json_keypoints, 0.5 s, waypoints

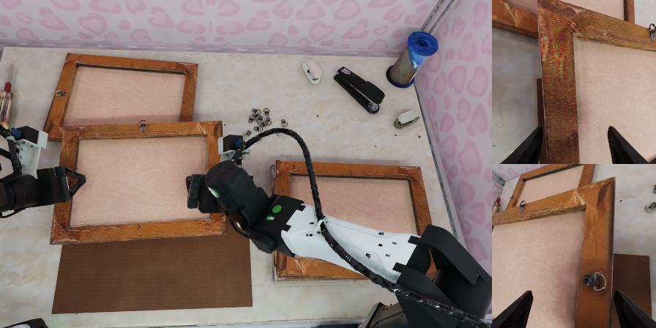R 311 6 115, 63 39 -67, 15 -91 -39, 86. L 320 294 94, 48 -42 -77, -6 -89 46, 67. Camera -8 11 863, 43 -10 -90, -4 -100 9
{"right": {"points": [235.4, -40.7, 195.4, 303.1, 54.2, 135.2, 318.9, -42.1, 94.3]}, "left": {"points": [261.7, 344.5, 186.3, 317.3, 254.7, 114.5, 322.1, 332.3, 74.5]}}

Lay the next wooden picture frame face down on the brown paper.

{"right": {"points": [138.0, -15.0, 213.1, 202.5, 88.4, 165.0, 225.0, -2.1, 116.0]}, "left": {"points": [164.1, 300.1, 175.0, 207.8, 197.3, 113.5, 222.9, 268.3, 66.4]}}
